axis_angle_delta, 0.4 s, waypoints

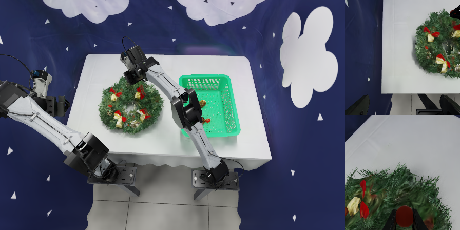R 452 191 125, 32 52 -79, 70 -69 -17, 21. L 186 397 307, 55 -1 -83, -1 -100 1, 92. Camera -171 -43 953, 46 2 -89, 4 -100 1

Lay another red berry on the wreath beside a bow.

right position: -0.1 -0.3 -4.6; rotation: -0.84 0.35 -0.42 0.3; gripper: 0.0
left position: 0.0 0.0 0.0; rotation: -0.44 -0.64 -0.63 0.2
